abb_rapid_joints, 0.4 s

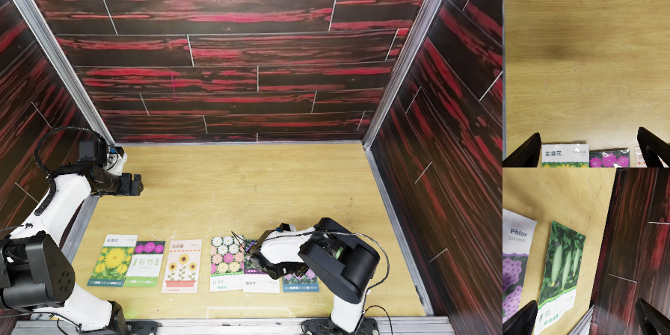R joints 51 103 46 -72 55 44, 208 -265 85, 42 -79 -45, 20 -40 89, 95. L joints 7 91 76 -46 5 6, 391 340 172, 47 -2 -88, -1 -100 2, 94. Camera -115 -64 883, 63 0 -77, -1 -100 -1
T_ROB_R: MoveAbsJ [50.9,102.8,46.5,-71.6,54.8,44.5], vmax, fine, tool0;
T_ROB_R: g_MoveTo 94.7;
T_ROB_L: MoveAbsJ [6.9,91.4,75.7,-46.3,5.0,6.4], vmax, fine, tool0;
T_ROB_L: g_MoveTo 93.6;

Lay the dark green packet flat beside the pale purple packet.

T_ROB_R: MoveAbsJ [39.1,87.1,50.1,-67.0,50.4,27.3], vmax, fine, tool0;
T_ROB_R: g_MoveTo 95.2;
T_ROB_L: MoveAbsJ [6.9,91.1,75.1,-45.3,4.2,6.5], vmax, fine, tool0;
T_ROB_L: g_MoveTo 94.7;
